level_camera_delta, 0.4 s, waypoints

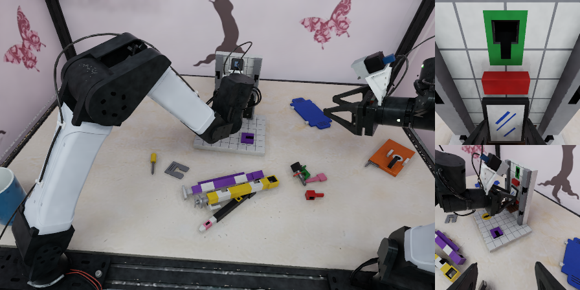R 266 350 498, -76 31 56, 59 0 81, 59. L 62 428 664, 13 21 97, 99 0 -13, 39. Camera 543, 2 69 72, 100 -3 0

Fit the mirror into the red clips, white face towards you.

R500500500500500500501 L501492502501500500461
